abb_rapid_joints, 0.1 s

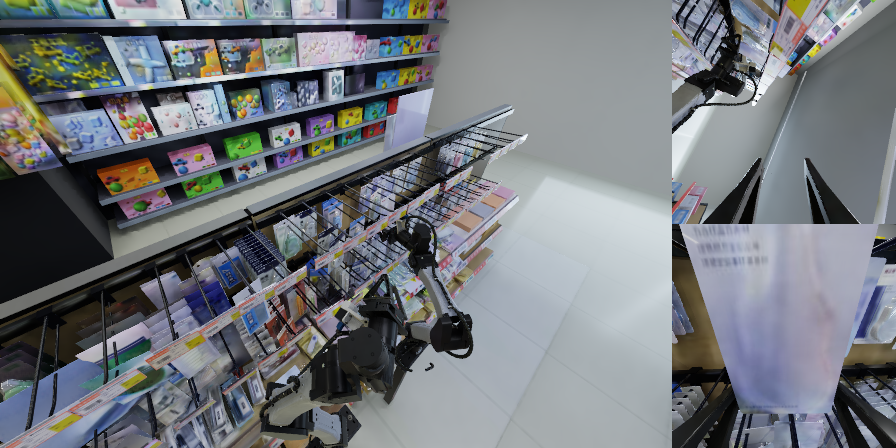R joints -34 57 61 0 -28 -1, 325 -358 424, 99 -11 5, -11 -99 5, 90. L joints -129 68 121 -35 -71 -104, 35 20 631, 54 -83 10, 39 36 85, 45. Camera -133 322 1082, 58 -51 -64, -66 -75 0
T_ROB_R: MoveAbsJ [-34.4,57.2,60.9,-0.4,-27.9,-1.1], vmax, fine, tool0;
T_ROB_R: g_MoveTo 89.7;
T_ROB_L: MoveAbsJ [-128.5,67.9,121.3,-35.5,-70.8,-104.2], vmax, fine, tool0;
T_ROB_L: g_MoveTo 45.0;

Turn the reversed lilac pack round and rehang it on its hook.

T_ROB_R: MoveAbsJ [-34.6,57.2,60.8,1.8,-28.0,-0.8], vmax, fine, tool0;
T_ROB_R: g_MoveTo 90.9;
T_ROB_L: MoveAbsJ [-128.6,68.5,122.9,-35.9,-68.2,-103.7], vmax, fine, tool0;
